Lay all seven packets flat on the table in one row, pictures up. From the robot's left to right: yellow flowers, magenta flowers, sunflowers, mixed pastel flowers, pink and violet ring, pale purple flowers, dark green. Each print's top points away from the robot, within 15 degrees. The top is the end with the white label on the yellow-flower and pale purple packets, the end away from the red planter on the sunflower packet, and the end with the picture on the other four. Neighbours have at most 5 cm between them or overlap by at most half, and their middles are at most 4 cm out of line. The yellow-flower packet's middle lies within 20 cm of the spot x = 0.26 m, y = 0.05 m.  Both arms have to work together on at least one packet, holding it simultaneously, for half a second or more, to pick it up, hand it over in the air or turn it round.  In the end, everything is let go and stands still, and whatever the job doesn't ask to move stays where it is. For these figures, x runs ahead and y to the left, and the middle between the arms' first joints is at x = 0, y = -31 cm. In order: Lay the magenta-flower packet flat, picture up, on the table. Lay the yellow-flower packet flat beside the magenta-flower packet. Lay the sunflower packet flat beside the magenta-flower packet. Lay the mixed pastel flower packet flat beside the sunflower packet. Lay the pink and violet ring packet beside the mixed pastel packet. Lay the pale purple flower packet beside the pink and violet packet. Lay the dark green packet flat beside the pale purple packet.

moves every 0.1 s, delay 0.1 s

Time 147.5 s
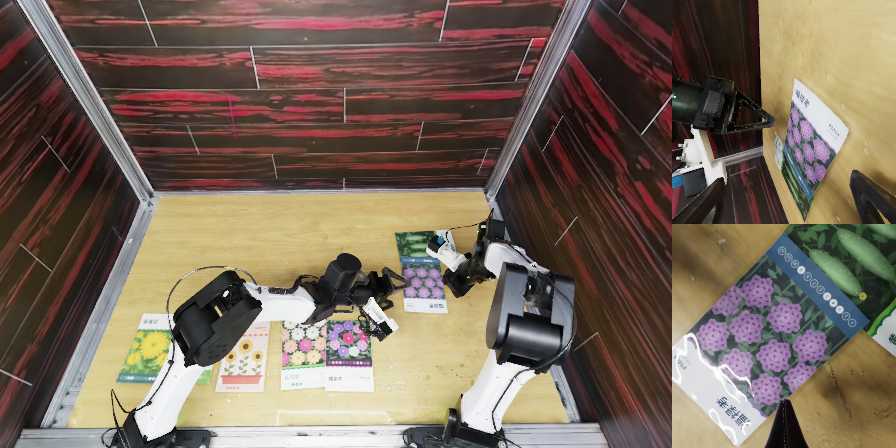C551 R567711373471592528573503568000 L537702358591537518464593491090

R495497511507497506500 L504499499
R495496510507497506500 L504499499
R495496510507497506500 L504500499
R495496510507497506500 L503500499
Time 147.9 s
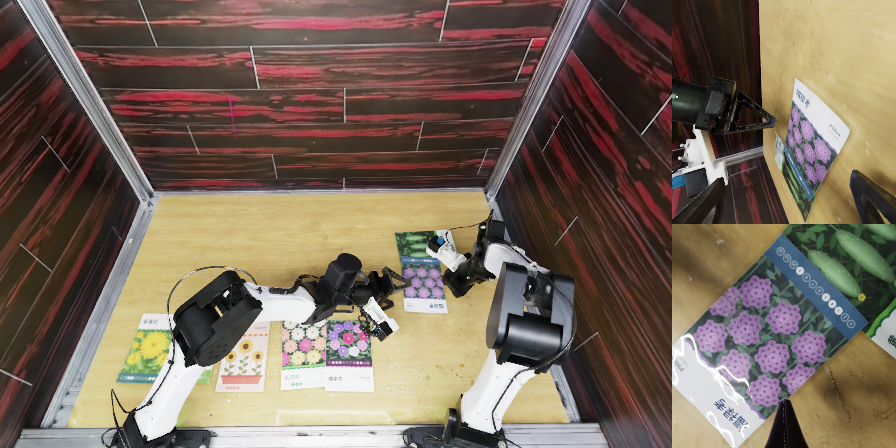C551 R568711373471591529573502568000 L537702358591537518464593491090

R495496510507497506500 L503501499
R495496510506497506500 L503500499
R495496509506497506500 L503500499
R495496510506497506500 L503500499
R495496510507497506500 L503500499
R495496510507497506500 L503501499
R494503516507497506500 L505505502
R494511522507497506500 L507510505
R494517521506497506500 L507513505
R495517519507497506500 L505515503
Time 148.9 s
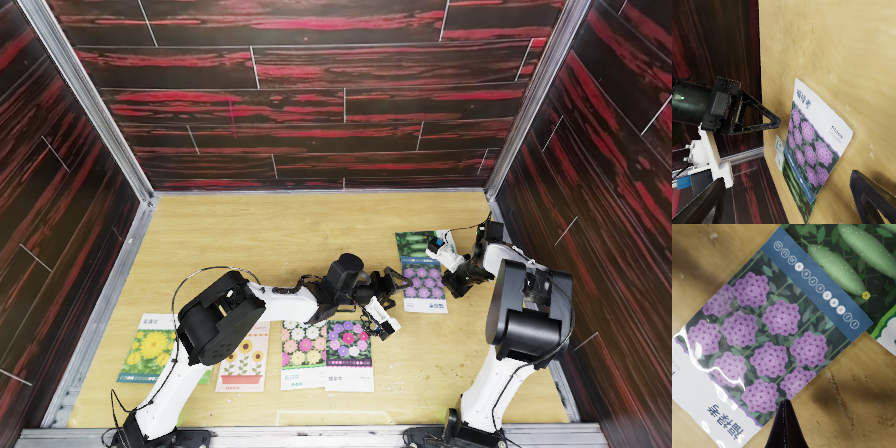C551 R568716374471592527573504568000 L539704360591537518464593492090

R497512515509497505500 L503515501
R500511511509497505500 L504514501
R501510507508497505500 L505513501
R501513504507497504500 L506512501
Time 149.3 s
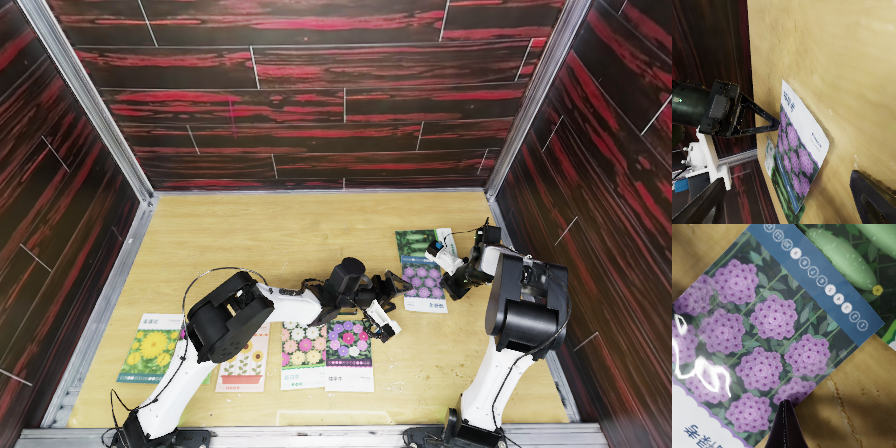C551 R568719375468590529574504568000 L539709360591537517464593491090

R500513504506497503500 L506508500
R501512505505497502500 L506509499
R500512505504497501500 L515507501
R500511505504497500500 L524504503
